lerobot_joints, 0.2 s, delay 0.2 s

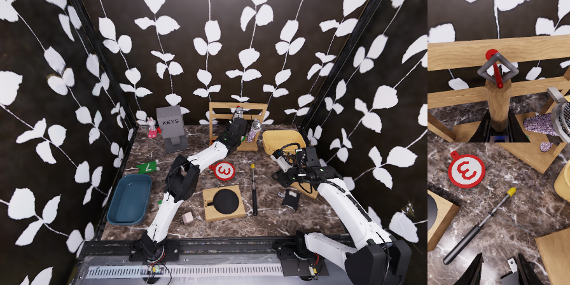R joints 7 62 53 -48 -16 -24, 267 -227 172, 47 33 -82, 57 -82 0, 39. L joints -41 131 113 4 -30 -6, 552 -69 237, 96 -18 -23, -19 -98 -2, 20. Camera -131 74 873, 64 -2 -77, -1 -100 1
{"right_j1.pos": 6.8, "right_j2.pos": 62.5, "right_j3.pos": 53.0, "right_j4.pos": -48.4, "right_j5.pos": -15.6, "right_j6.pos": -23.7, "right_grip.pos": 41, "left_j1.pos": -41.0, "left_j2.pos": 130.9, "left_j3.pos": 113.5, "left_j4.pos": 3.9, "left_j5.pos": -30.1, "left_j6.pos": -5.8, "left_grip.pos": 21}

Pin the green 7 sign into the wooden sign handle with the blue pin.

{"right_j1.pos": 6.8, "right_j2.pos": 62.5, "right_j3.pos": 53.0, "right_j4.pos": -48.4, "right_j5.pos": -15.6, "right_j6.pos": -23.7, "right_grip.pos": 43, "left_j1.pos": -40.3, "left_j2.pos": 135.1, "left_j3.pos": 117.1, "left_j4.pos": 6.1, "left_j5.pos": -29.4, "left_j6.pos": -5.7, "left_grip.pos": 7}
